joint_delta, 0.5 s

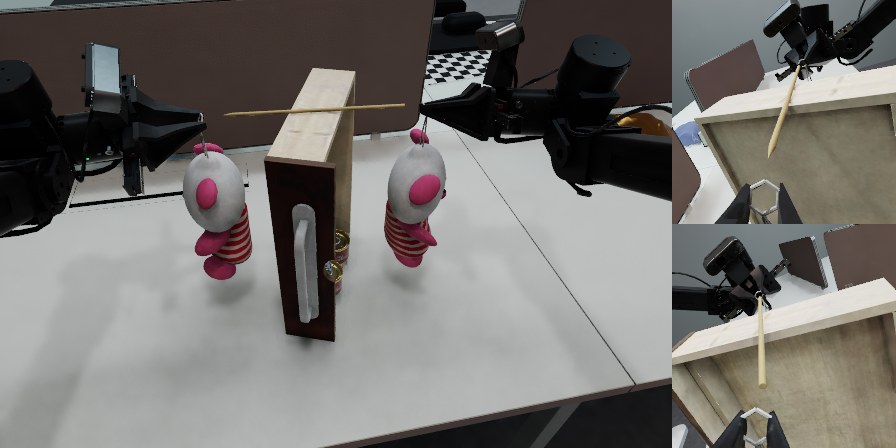R joints -5 107 81 39 -83 32, 442 -157 315, 16 99 3, 92 -14 -36, 12. L joints 0 109 87 34 83 12, 457 127 315, 9 -100 3, -94 -10 -34, 12. Camera -38 35 598, 72 -11 -69, -15 -99 0

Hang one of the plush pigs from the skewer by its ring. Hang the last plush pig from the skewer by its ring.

R501501499516506502488 L499499500513495500488
